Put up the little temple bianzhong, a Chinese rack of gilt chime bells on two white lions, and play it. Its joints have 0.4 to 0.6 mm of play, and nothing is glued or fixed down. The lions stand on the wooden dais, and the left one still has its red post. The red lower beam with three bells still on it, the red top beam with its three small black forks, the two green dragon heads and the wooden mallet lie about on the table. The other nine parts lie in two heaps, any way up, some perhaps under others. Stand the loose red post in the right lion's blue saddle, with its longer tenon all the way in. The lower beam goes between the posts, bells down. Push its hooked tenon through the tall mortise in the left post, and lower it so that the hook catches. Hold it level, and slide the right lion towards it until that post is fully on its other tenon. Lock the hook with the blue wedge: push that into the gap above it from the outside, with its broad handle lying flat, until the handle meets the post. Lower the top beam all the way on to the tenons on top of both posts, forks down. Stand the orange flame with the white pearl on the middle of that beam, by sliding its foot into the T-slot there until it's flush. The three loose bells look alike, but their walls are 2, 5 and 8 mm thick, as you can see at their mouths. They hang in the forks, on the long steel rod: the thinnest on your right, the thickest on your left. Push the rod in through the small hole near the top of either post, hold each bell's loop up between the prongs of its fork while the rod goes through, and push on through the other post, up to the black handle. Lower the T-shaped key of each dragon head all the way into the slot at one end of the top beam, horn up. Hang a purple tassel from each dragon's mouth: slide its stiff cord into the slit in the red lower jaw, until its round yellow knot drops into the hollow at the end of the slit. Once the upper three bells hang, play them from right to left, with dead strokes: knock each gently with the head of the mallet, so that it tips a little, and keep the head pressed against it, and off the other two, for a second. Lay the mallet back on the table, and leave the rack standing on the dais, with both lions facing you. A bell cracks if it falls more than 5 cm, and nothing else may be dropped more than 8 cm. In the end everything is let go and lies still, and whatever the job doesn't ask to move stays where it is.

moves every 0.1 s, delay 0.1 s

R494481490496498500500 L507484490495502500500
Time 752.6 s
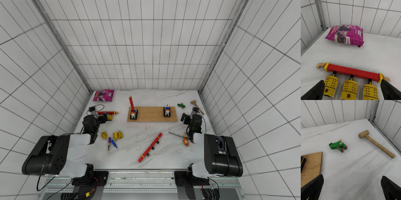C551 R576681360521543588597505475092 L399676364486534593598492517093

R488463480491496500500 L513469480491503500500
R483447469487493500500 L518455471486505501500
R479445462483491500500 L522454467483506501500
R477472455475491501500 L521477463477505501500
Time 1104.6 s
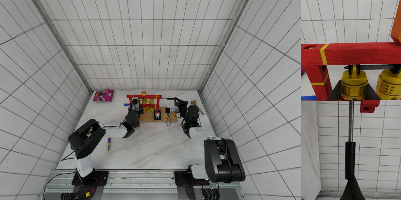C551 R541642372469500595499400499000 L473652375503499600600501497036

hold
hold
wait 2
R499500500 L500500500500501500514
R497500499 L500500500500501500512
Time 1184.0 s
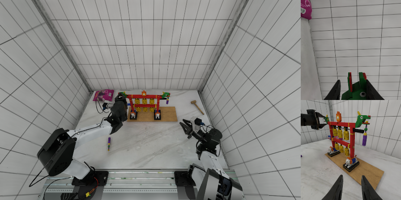C551 R547653332434503575575501566030 L446634374479503598503400504042

L501492500503500498500
L501492500503500498500
L501492500502500498500
L500492500502500498500
L500493500502500498500
L500493500502500498500
L500493500502500498500
L500493500502500498500
L500493500
L500494500
L500495500
L500497499
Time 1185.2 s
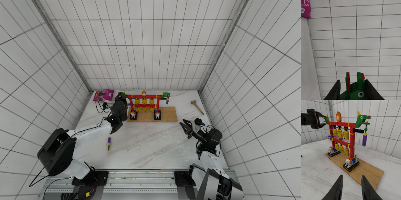C551 R547653332434503575575501566030 L446633374479502598502400503042

L500497499
L500497499
L500497499
L500498499
L500498499
L500497499
L500498499
L500498500
L500498500
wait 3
L503499486
L506499472
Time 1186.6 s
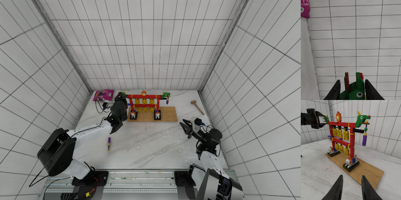C551 R547653332434503575575501566030 L447633374479502598501400502042

L504505464496502506500
L498515463492502512500
L490525474487502519500
L487534482484502525500
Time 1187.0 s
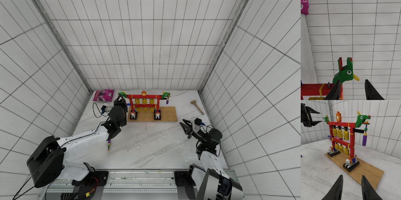C551 R547653332434503575575501566030 L448629362483501599503400501042

L487540487481503529500
L488543487480505530500
L489543486479507530500
L489544484479508530500
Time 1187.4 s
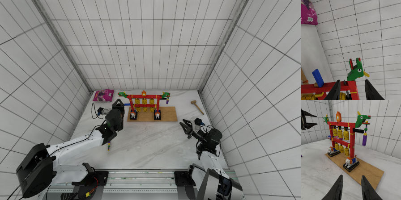C551 R547653332434503575575501566030 L445635357486511598527405514042

L488545483479509530500
L486548482478509530500
L485550481478509530500
L485550480478510529500
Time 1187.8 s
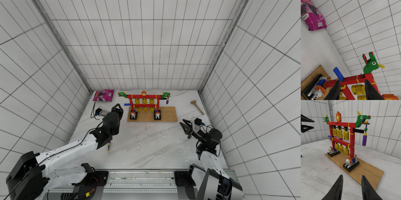C551 R547653332434503575575501566030 L442642353490521597546414523042

L484551477478510529500
L483551476477510529500
L482552474477511528500
L480552472477511528500
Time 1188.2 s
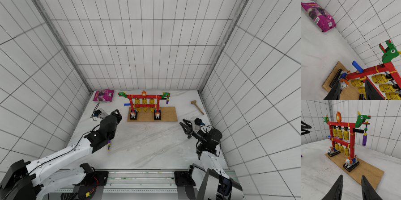C551 R547653332434503575575501566030 L438651345494535594567432530042

L479554470477512528500
L479554468477512527500
L478553467476513527500
L477553465476513526500
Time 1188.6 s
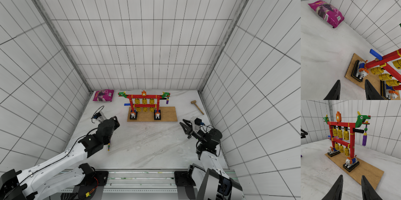C551 R547653332434503575575501566030 L434660338495546589581449531042

L476553463476513526500
L476554461475513525500
L476552461476513524500
L477548463477512522500
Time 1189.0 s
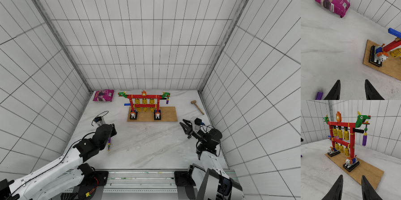C551 R547653332434503575575501566030 L429669329496559581592470527042

L479543466480511519500
L484534475484507515500
L485531478485506513500
L485528480487505512500
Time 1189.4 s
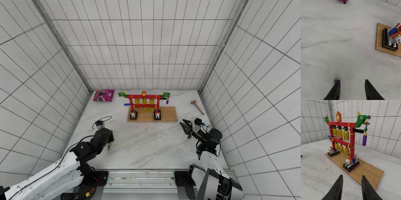C551 R547653332434503575575501566030 L426675323495568573596484521042

L485527480487505511500
L485526480488504510500
L486525482489504509500
L487524482489503509500
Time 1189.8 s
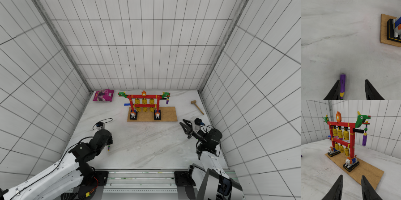C551 R547653332434503575575501566030 L424678320495571570598489518042

L487524483489503509500
L488523483489503509500
L488522485490503508500
L489520487491502507500
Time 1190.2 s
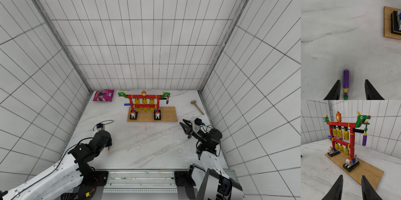C551 R547653332434503575575501566030 L423680318494573568598493516042

L490518489492501507500
L491517490493501506500
L491516490494500506500
L491515490494500506500
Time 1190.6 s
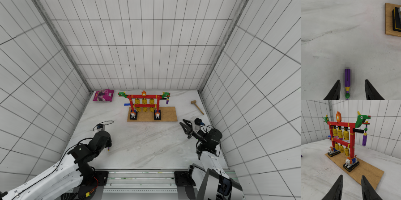C551 R547653332434503575575501566030 L423681317494574567599494515042

L492513492494500505500
L494507495497500503500
L497504498
L498503499
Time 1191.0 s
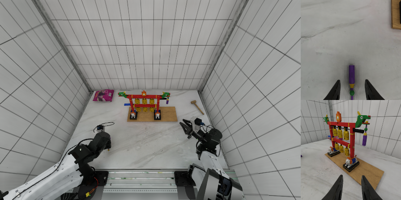C551 R547653332434503575575501566030 L421684315491577564599498515042

hold
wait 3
L500511506500500500496
L499520511
L500520511
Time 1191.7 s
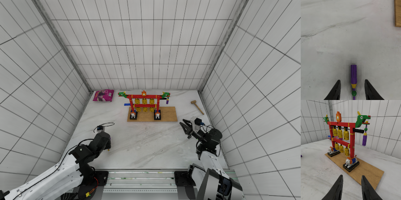C551 R547653332434503575575501566030 L418689315488578561599502517039

L504515514502501498500
L508508517505502496500
L508504516506502496500
L507504514505502496500
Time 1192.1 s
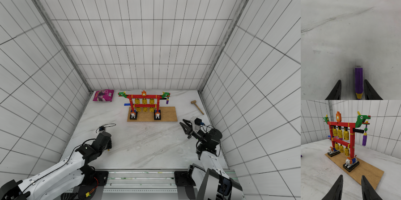C551 R547653332434503575575501566030 L418694317488579561599502517039

L507503512504502497500
L506503512504501497500
L506501510504501497500
L505502509503501497500
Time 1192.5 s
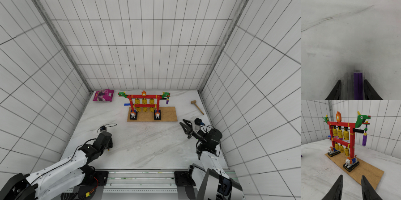C551 R547653332434503575575501566030 L418697319488578561599502516039

L505502509503501497500
L505504509503501498500
L505503508503501498500
L505500507503501498500
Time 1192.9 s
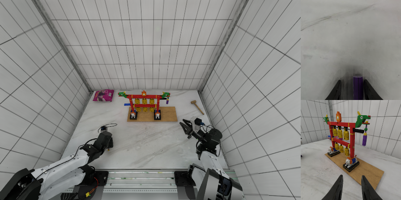C551 R547653332434503575575501566030 L419698321489578562599501516039

L503500504
L502500502
L502500502
L503500502
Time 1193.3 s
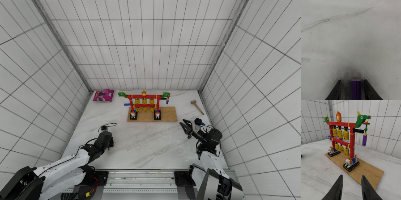C551 R547653332434503575575501566030 L419698321489577563599501516039

L502500501
hold
hold
hold
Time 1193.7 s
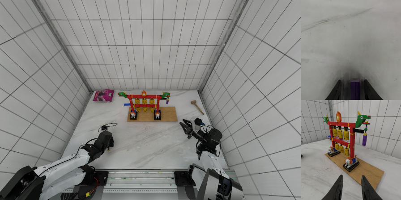C551 R547653332434503575575501566030 L419698322490577563599500515039

L501500500500500499468
L501500500500500499468
L500500500500500500485
L500500500500500500493
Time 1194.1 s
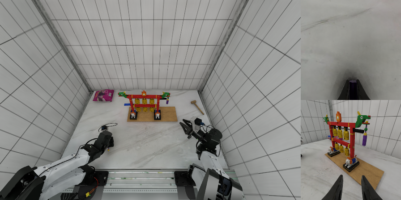C551 R547653332434503575575501566030 L420698322491577563599500515014

L500500500500500500493
L500500500500500500493
L500491499
L500482499
L500469500
L500458502
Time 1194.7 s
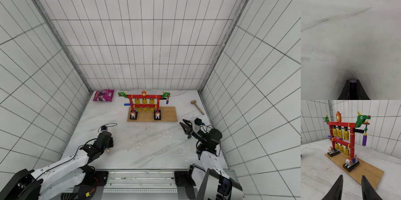C551 R547653332434503575575501566030 L420693321492577564599499515014

L500467502
L498482499
L496497496496499502490
L497498497497499502490
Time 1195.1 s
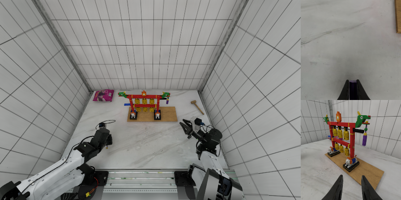C551 R547653332434503575575501566030 L420689321492577563599499515014

L499495501
L500493503
L501493504
L500494503
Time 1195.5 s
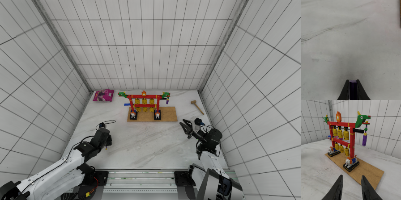C551 R547653332434503575575501566030 L420688321491578562599499515014

L500497502
hold
hold
hold
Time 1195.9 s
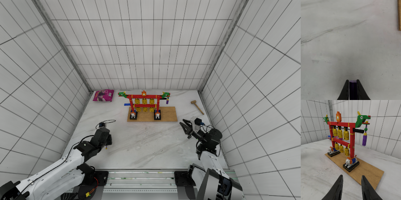C551 R547653332434503575575501566030 L420687321491577563599499515014

hold
L508494506498493499490
L518489511494487496490
L527486516493481495490
L528490515492477496490
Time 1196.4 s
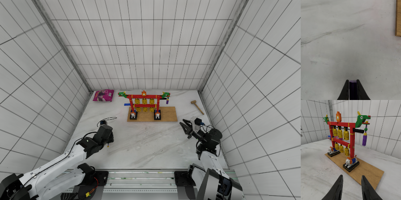C551 R547653332434503575575501566030 L425684326488580558597498523014

L528496510493474498490
L528499509494472499490
L529505506496472501490
L527508504498472503490
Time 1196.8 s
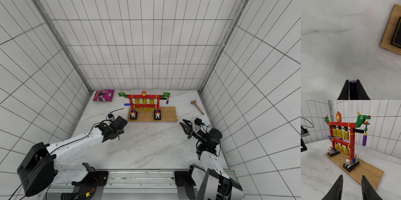C551 R547653332434503575575501566030 L441682334477584549589497546014

L516508499499477504490
L515510497501478506490
L516512496502478507490
L518513497502481508490
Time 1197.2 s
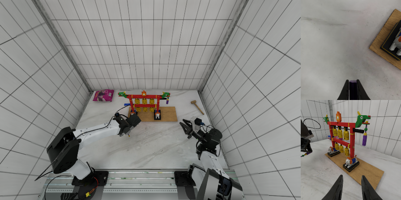C551 R547653332434503575575501566030 L452684337467583546578496563015

L515516495503484507490
L507516492503485508490
L499511492502489508490
L498512492501492507490
